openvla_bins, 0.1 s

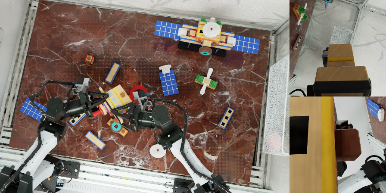R -101 69 1126, -98 -12 18, 10 51 86, 67. L -143 7 1143, 95 -29 10, -5 -48 -88, 31. Camera 1361, 0 -17 -98

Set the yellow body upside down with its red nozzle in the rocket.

128 128 128 128 128 127 184 128 128 128 128 128 128 0
